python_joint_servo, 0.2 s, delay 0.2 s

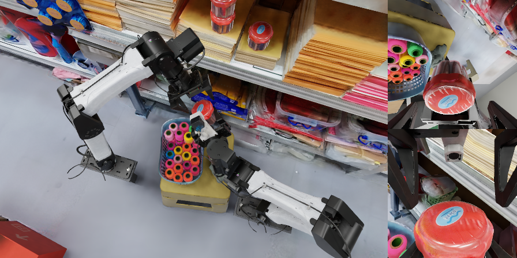R joints 70 66 32 20 38 -17, 217 -15 -32, 84 51 -19, 54 -73 42, 64. L joints -40 101 111 -83 29 -75, 230 12 14, -11 -53 -84, 53 -74 40, 88. Camera -91 -76 705, 32 11 -94, 29 -96 -1
right.servo_j([1.223, 1.146, 0.556, 0.349, 0.662, -0.299])
right.gripper.move(0.064)
left.servo_j([-0.693, 1.763, 1.944, -1.455, 0.507, -1.305])
left.gripper.move(0.088)

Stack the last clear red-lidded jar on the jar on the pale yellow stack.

right.servo_j([1.211, 1.001, 0.536, 0.300, 0.779, -0.240])
right.gripper.move(0.024)
left.servo_j([-0.693, 1.633, 1.952, -1.550, 0.386, -1.014])
